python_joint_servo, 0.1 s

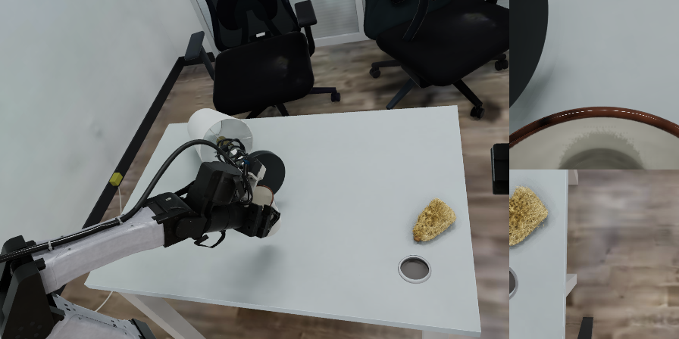R joints -13 76 98 -86 -7 -12, 267 -349 298, 45 2 -89, 2 -100 -2, 92. L joints -35 79 53 -24 -10 -11, 319 121 135, 62 -23 -75, -35 -94 -1, 75. Camera -146 -197 805, 61 38 -70, 24 -93 -29
right.servo_j([-0.226, 1.334, 1.711, -1.495, -0.116, -0.203])
right.gripper.move(0.092)
left.servo_j([-0.619, 1.377, 0.922, -0.420, -0.170, -0.186])
left.gripper.move(0.075)

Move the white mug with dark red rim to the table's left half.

left.servo_j([-0.575, 1.222, 0.818, -0.422, -0.144, -0.145])
left.gripper.move(0.069)
